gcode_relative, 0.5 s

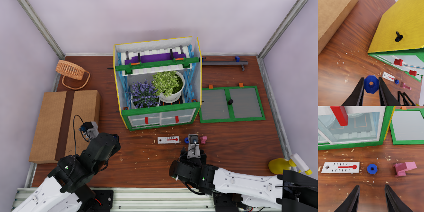R 188 -118 52, 75 1 -67, 2 -100 0, 46. L 210 187 154, 65 -15 -75, 40 -76 50, 26. Camera 9 11 875, 42 0 -91, -2 -100 -1

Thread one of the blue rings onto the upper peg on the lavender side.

T1 G91 G1 X0.0 Y0.0 Z0.0 A0.0 B0.0 C0.0 S46.4
T2 G91 G1 X34.7 Y10.2 Z64.2 A-17.6 B-6.7 C0.5 S0.1
